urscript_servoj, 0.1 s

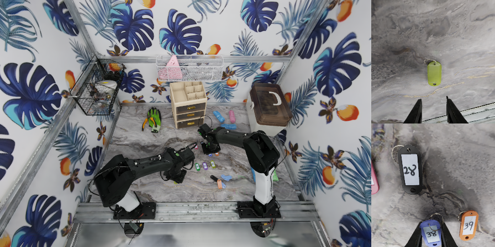R joints 36 115 75 -43 6 23, 325 -92 18, 14 -1 -99, 21 -98 4, 24. L joints -54 88 52 -53 0 -29, 147 110 56, -1 2 -100, -41 -91 -1, 32. Camera -131 62 892, 62 -1 -79, -1 -100 0
servoj([0.6229, 2.0132, 1.3148, -0.7499, 0.1081, 0.4011]) # right
rq_move(191) # right
servoj([-0.9349, 1.5418, 0.9013, -0.9303, -0.0041, -0.5069]) # left
rq_move(168) # left

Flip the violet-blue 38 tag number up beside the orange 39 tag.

servoj([0.6225, 2.0130, 1.3148, -0.7507, 0.1071, 0.4416]) # right
rq_move(221) # right
servoj([-0.9340, 1.5515, 0.8812, -0.8926, 0.0001, -0.5060]) # left
rq_move(144) # left
